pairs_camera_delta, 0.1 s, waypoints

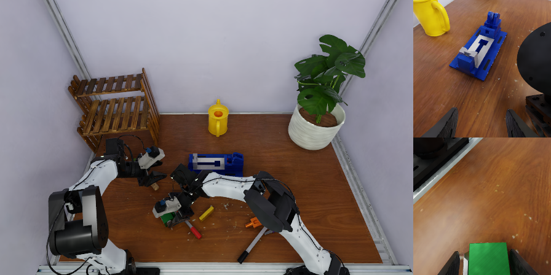R -143 302 856, -63 74 25, -54 -65 54, 56. L -170 122 873, 77 9 63, 39 71 -58, 56. Camera 882, -1 -63 -78

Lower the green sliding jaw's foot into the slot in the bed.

R: position x=+0 y=+1 z=+3 rotation rx=+0.0 ry=+0.4 rz=+0.1 | L: position x=+0 y=+0 z=+0 rotation rx=-0.2 ry=-0.2 rz=+0.1 grip=-1
